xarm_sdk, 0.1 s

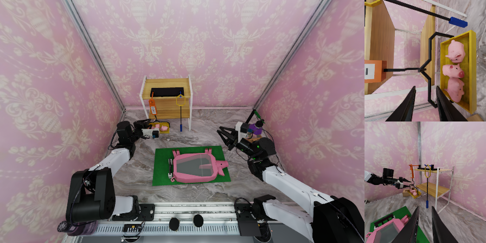R 308 -125 291, 61 78 12, 79 -62 -1, 25. L 422 262 205, 87 -42 -26, -29 -3 -96, 39. Camera -51 64 797, 63 0 -77, 0 -100 0
right.set_servo_cartesian([307.5, -125.4, 290.6, -5.7, -83.1, -122.5])
right.set_gripper_position(226)
left.set_servo_cartesian([422.5, 261.7, 205.3, -105.0, -8.7, -113.5])
left.set_gripper_position(354)

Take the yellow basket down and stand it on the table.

right.set_servo_cartesian([307.6, -125.3, 290.8, -5.2, -83.0, -122.9])
left.set_servo_cartesian([413.2, 267.2, 203.6, -106.1, -8.8, -112.3])
left.set_gripper_position(355)
